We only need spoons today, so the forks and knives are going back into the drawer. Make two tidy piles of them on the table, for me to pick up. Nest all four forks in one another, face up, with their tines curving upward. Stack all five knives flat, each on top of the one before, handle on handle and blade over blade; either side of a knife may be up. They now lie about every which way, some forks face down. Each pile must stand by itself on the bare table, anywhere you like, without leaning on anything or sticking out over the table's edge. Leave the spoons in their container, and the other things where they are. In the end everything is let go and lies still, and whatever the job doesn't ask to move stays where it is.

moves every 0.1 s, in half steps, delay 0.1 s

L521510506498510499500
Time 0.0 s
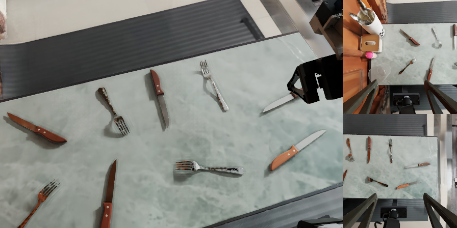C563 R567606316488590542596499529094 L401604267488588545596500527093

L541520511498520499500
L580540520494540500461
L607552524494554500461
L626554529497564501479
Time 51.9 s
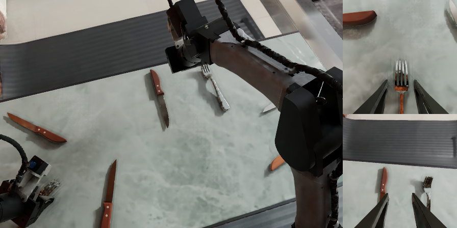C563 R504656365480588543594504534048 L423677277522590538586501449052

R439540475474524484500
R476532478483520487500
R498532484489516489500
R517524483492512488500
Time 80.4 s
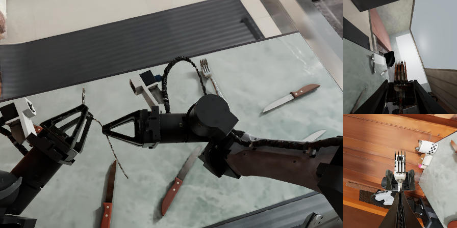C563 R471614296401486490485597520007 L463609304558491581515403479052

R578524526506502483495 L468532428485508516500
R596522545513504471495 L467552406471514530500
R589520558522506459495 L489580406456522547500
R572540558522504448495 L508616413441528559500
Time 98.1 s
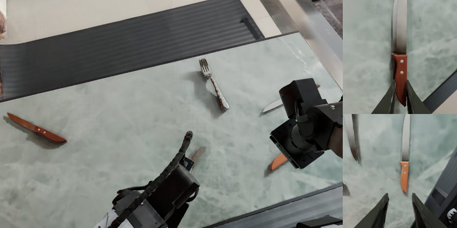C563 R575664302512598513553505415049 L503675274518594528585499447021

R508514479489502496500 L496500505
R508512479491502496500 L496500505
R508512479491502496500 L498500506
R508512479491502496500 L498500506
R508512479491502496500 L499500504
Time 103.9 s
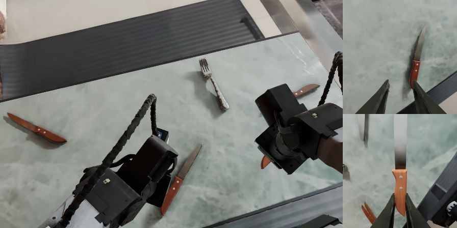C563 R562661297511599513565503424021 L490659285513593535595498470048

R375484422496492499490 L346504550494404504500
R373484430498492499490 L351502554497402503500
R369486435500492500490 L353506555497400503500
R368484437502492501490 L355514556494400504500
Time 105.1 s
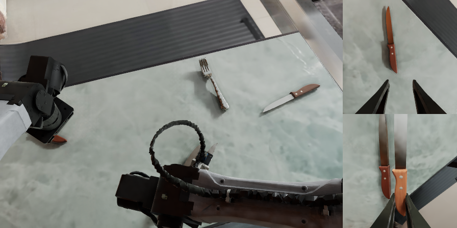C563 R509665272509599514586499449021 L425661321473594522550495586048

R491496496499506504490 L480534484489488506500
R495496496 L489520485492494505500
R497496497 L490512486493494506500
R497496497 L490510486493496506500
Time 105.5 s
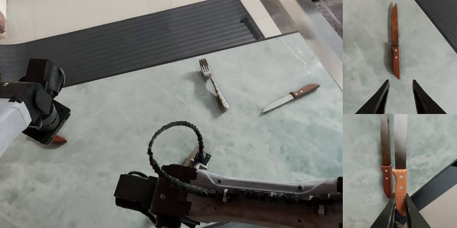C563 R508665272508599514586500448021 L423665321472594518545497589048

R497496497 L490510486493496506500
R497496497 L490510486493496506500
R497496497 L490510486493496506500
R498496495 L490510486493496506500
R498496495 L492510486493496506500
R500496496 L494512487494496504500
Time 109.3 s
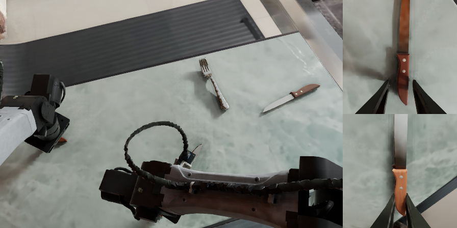C563 R500671275508599513584500446021 L417679319468594514541501591048

R502506507 L500500506
R502506507 L500500506
R502506505 L500500506
R504506501 L500500506
R504504500 L498502506
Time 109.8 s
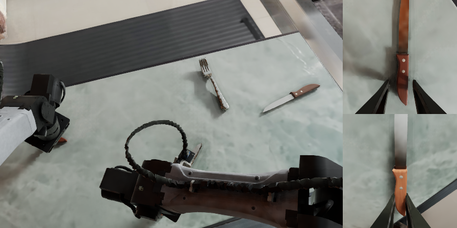C563 R499672275507599513585501447021 L417679320468594514542501591048

hold
hold
hold
hold
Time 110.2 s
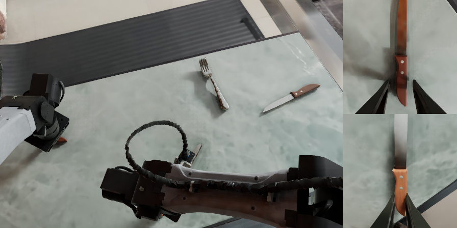C563 R500672275507599513585501447021 L417678320468594515543500590048

hold
R501500503501500498529 L503502499498500499460
R501500503501500498529 L503502499498500499460
R501500503501500498524 L503502499498498499471
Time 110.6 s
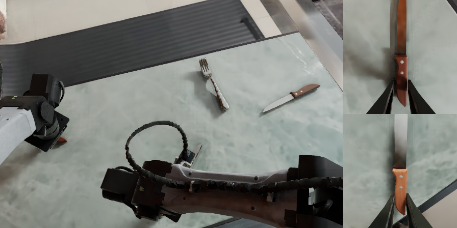C563 R500672275507599513585500447036 L416678320468594515543500590025

L503502499498498499480
L503502499498500499480
L503502499498500499480
R503476503 L505480498
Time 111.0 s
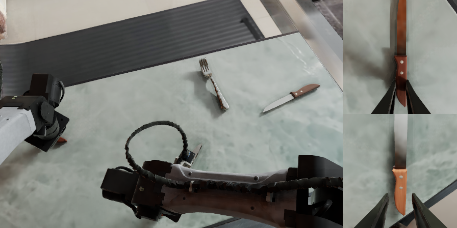C563 R500672275508599513585500447049 L416679320468594515543500590021

R506452507 L508458495
R527416523502502501500 L524416488498506499490
R547388539504506501500 L542378486501512498490
R587400563506512502500 L579372472505540498490
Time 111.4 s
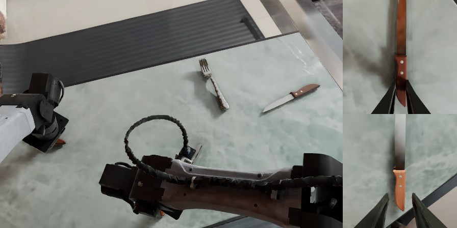C563 R501668277510599513585498447049 L417677318468594511543504590021

R611424579506516500500 L616374459510564497490
R632462587506516496500 L640406442508586497490
R637490584505516491500 L648440437505594498490
R631498584505514491500 L645462444505598498490
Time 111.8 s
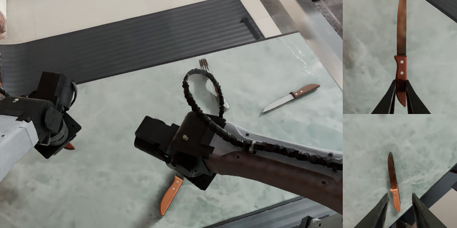C563 R518657291511598514577500436049 L434662310474594520569504573021

R620496589508512497500 L646466449508600497490
R614492595511510500500 L648460454511602494490
R613492597513510501500 L650454455512602492490
R612494599513510499500 L653452453512602492490
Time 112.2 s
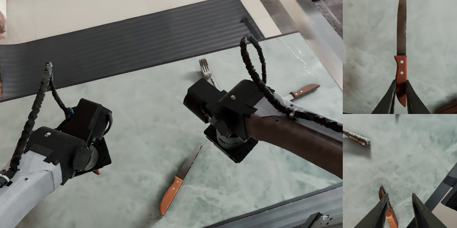C563 R541658305518598512568497427049 L457662297486595527595505530021

R612494599513508499500 L652456451512602492490
R612496600514508497500 L646460449510598491490
R611498602512508496500 L640464448508594490490
R608498610512510496500 L619474458508576490490
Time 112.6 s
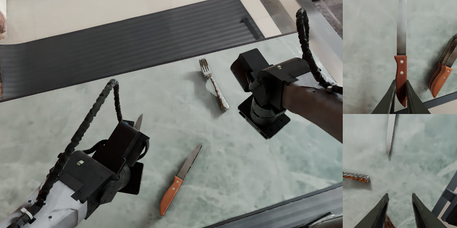C563 R562659319521597512559497419049 L479660286503595530598504479021

R610494617514510497500 L601484466509560488490
R611490619515510495500 L574494481509536488490
R613490618515510493500 L553506490508520490490
R609494612514510492500 L533506498505508491490
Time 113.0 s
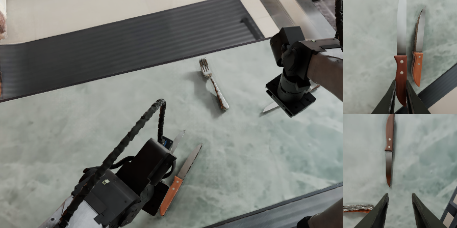C563 R582660334525596510549497413049 L492660279513595528587502452021

R605496606513512494500 L525500503505504491490
R589504592511508494500 L521492506505504491490
R575510578510506495500 L521488506505504491490
R548518555510502497500 L520488503505504493490
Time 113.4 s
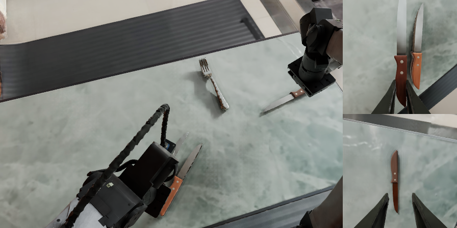C563 R599662348528595510542498409049 L493662279514595529587502450021

R529520543510500497500 L518488503505502493490
R511510532510498497500 L518488503505502493490
R504498529511498498500 L518488503503502493490
R503492525511498498500 L518488503503502493490
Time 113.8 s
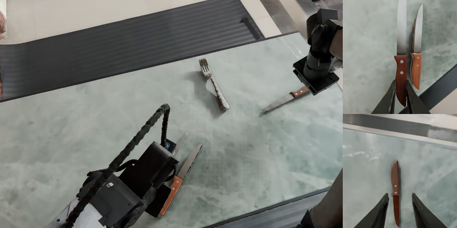C563 R604667351529595509541497409049 L493662279514595529587502450021

R502490522511498500500 L518488503503502493490
R500490522509500499500 L518488503505502493490
R499492519509500499500 L518488503505502493490
R499492519509500499500 L516488504505502493490
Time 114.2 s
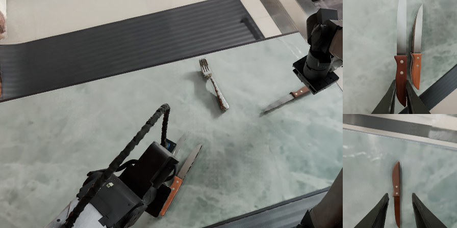C563 R604667352529595510541497409049 L493662279514595529587502450021

R501492520509500499500 L514488503502502494490
R501490520509500499500 L512490502502502494490
R501490520509500499500 L512490502
R499492519509500499500 L512490502
R499492519509500499500 L513490501
R501492520509500499500 L513490501
R501490520509500499500 L512490502
R501492520509500499500 L511490504
R499492519509500499500 L511490504
R501490520509500499500 L511490504
R501490520509500499500 L509490504
R506506524509500499500 L526498493
R509522527509500499500 L541508482
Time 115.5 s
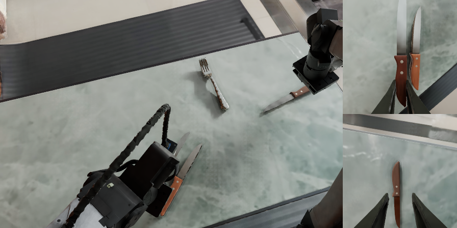C563 R604667352529595510541497409049 L494662279515594530586502450021

R514538531509498499500 L550520474
R519548529509498499500 L546530475
R519546524509500499500 L527534487501494498490
R517542524509500499500 L512532496503492499490
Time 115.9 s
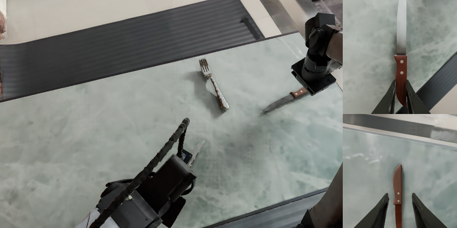C563 R606672354529595511542497409049 L502665274518594528584500445021

R510530525509500499500 L502520505504492500490
R508524524509498499500 L501508509505492498490
R506514519508500501500 L501500509505492498490
R505508515508500501500 L500500506503494499490
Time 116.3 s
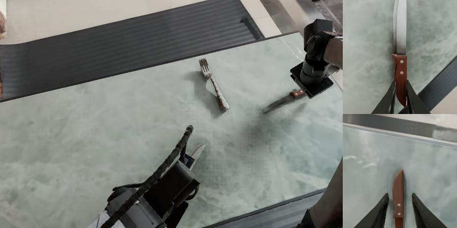C563 R607677355530595511542498409049 L503668274518594529584500446021

R502504511506500500500 L499500504502494501490
R500504511506500500500 L497500503
R498504512506500500500 L497500503
R498504510506500500500 L497500503
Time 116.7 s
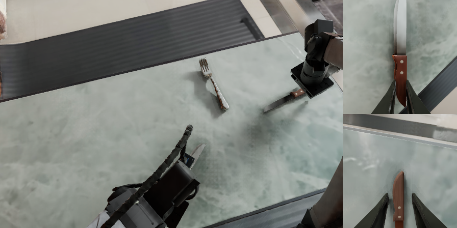C563 R608678356530595512542498409049 L503668274518594529584500446021

R498504510 L497500503
R498502510
R498502510
R498502510
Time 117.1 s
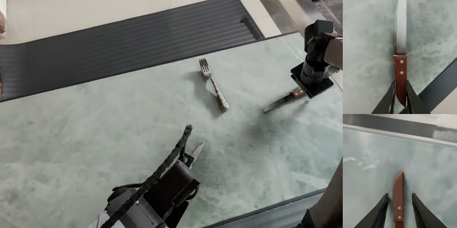C563 R608678356530595512542498409049 L503668274518594530585500448021

R498502510
R498502510
R498502510
R498500510
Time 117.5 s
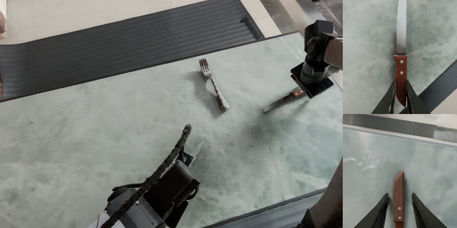C563 R608678356530595513542499409049 L503668274517594530586501449021

R499500508
R500500506
hold
hold
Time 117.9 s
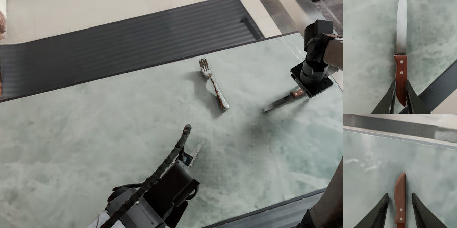C563 R608678357530594514542500409049 L503668274517594530586501449021

hold
R497500501501500503460 L500502500500500500528
R497500501499500502460 L500502500500500500528
R497500501499500502471 L500500500500500500524
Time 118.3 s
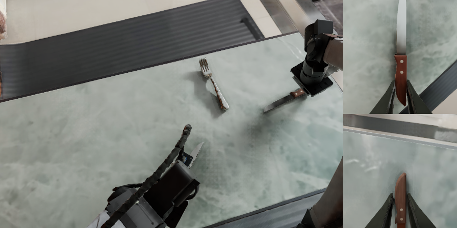C563 R608678357530594514542500409026 L503668274517594530586501449035

R497500501499500502481
R497500501499500502481
R497500501499500502481
R494476498 L496480499
R491452495 L492458499
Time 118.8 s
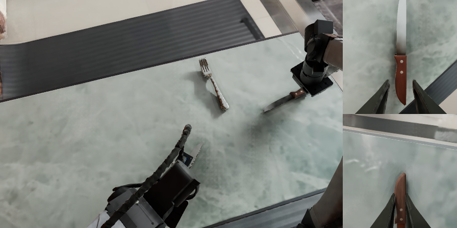C563 R608678357530594514542500409021 L502668274517594530586501449048

R476412480502484501490 L473418498
R460374470504470501490 L458376499
R426374442506428500490 L418362496505502493500
R396394420506392500490 L386372491505502493500
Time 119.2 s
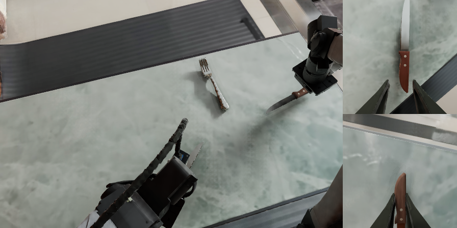C563 R606670353529595514548498413021 L499660274516594530587502450048

R376438399502364501490 L366406481
R372462410504352501490 L364440469497508503500
R372468421507346503490 L384466467492512505500
R370466425510342502490 L403472467492514503500
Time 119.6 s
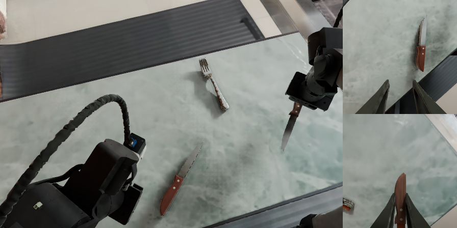C563 R588661335514596524590498456021 L478644276516592535589502454048

R367464421512340502490 L433476472496514500500
R366466414511338504490 L452478473496514499500
R364472403509338505490 L477484476497512497500
R365476393506338507490 L490488481499510497500
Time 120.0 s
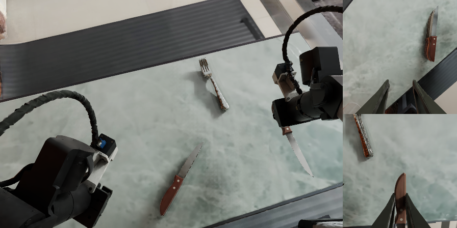C563 R570658322492596528595500530021 L467642274515593533588503453048

R365478382504338506490 L498490484499508497500
R367478377502340507490 L499490485500508496500
R371480374502342507490 L501490487500506496500
R376478371501344509490 L500490489500506496500
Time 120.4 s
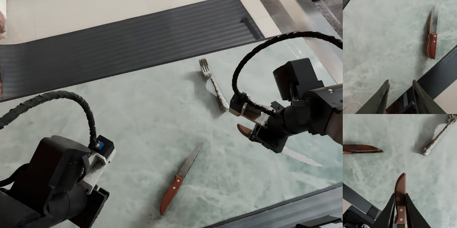C563 R550656306474596512545501589021 L466642273515594531587503451048

R378472376500346511490 L500488489501504496500
R380468382500348511490 L500488489501504496500
R386472384498354510490 L500488489501504496500
R395476383496360509490 L500488489501504496500
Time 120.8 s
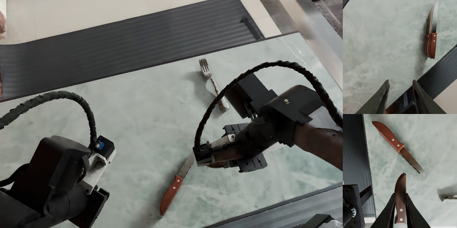C563 R530654289473596490468501595021 L466642273515594531587502450048

R411490402495386509490 L500488489501504496500
R423502421493408508490 L500488489501504496500
R448514450493444508490 L500488489501504496500
R462516471493470508490 L501490492501504496500
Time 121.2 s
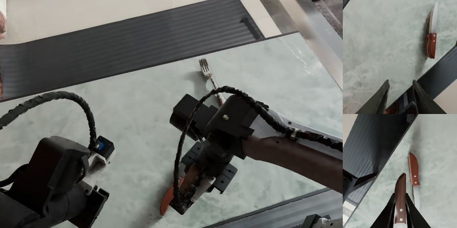C563 R515655276483596476420502561021 L466641273516594531587502450048

R479504483495486509490 L500496494
R483496487496494509490
R489490485495496509490
R491488484495496507490
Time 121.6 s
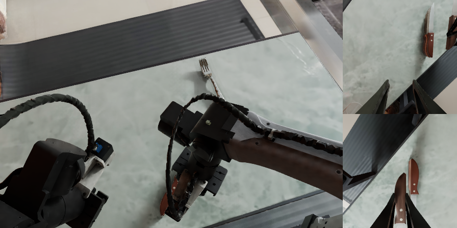C563 R512658275485595474416501554021 L466640272517593532586502449048

R493488485493496506490
R496488483493496506490
R495488485493498506490
R496490483493498506490
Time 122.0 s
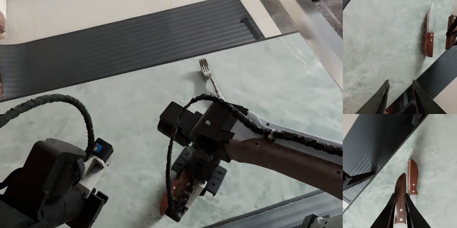C563 R512658275485595474416501554021 L466640271517593531586501449048

R496488483493498506490
R496488483493498506490
R496488483493498506490
R496490483493498506490
R496488483493498506490
R497490486494498504490
R497490486494498504490
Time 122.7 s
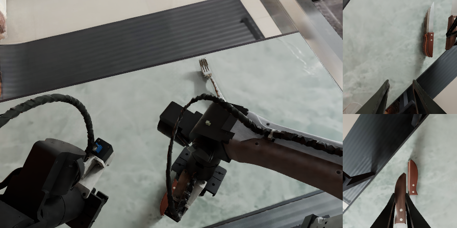C563 R512658275484595474416500554021 L466640271517593531586501449048

R497490486494498504490
R497490486494498504490
R499490487494498504490
R499490487494498504490
R498490489496498505490
R498490489497498503490
R498490489
R498490489
R498490489
R498490489
R500490489
R499492491
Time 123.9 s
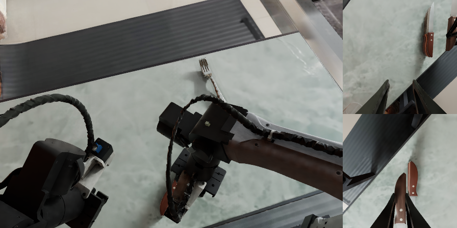C563 R511657274484595473415500553021 L466640271517593531586501449048

R500492494
R501492496
R501492496
R501492496
R501492496
R501492496
R501492496
R501494498
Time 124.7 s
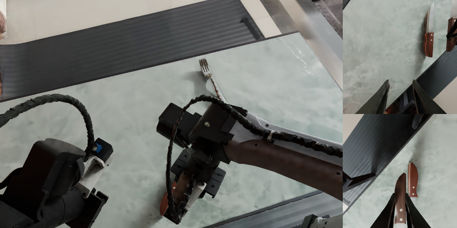C563 R511657274483595472415501553021 L466640271517593531586501449048

R501494498
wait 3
R485506501
R470514501
R454524504
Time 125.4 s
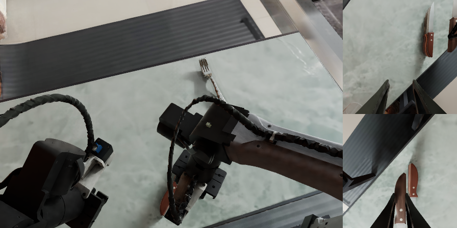C563 R511656273483594472415500552021 L466640271517593531586501449048

R441534509498502499490
R446542512
R453542512
R469538509
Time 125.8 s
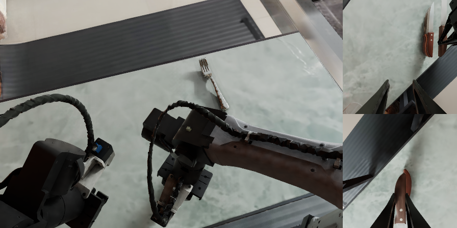C563 R504660273484594471414501551021 L466640271517593531586501449048

R477536509
R484528509
R490524505
R495522502
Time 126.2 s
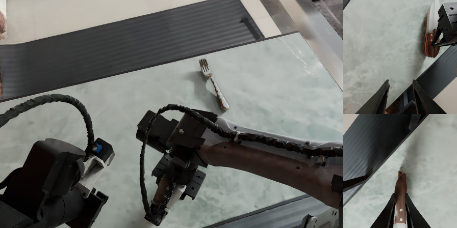C563 R501662274482594472414499551021 L466640272517593532586501449048

R497522501
R499522502
R499522502
R499522502
R499522502
R499522502
R500520500
